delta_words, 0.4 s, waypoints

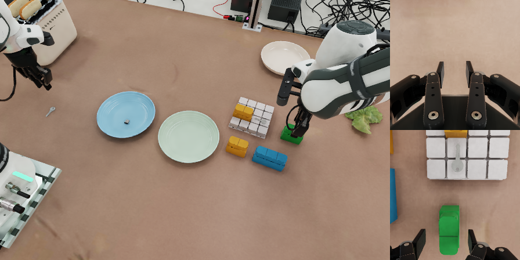R 322 654 437, 0 100 -2, 39 2 92, 62. L -537 661 620, 0 100 0, 94 0 -34, 35. Camera 719, 0 84 55, 100 0 0

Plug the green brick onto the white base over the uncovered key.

R right 1 down 29 away 1 tipaway 1 ccw 1 tipright 1 open 1 L right 0 close 1
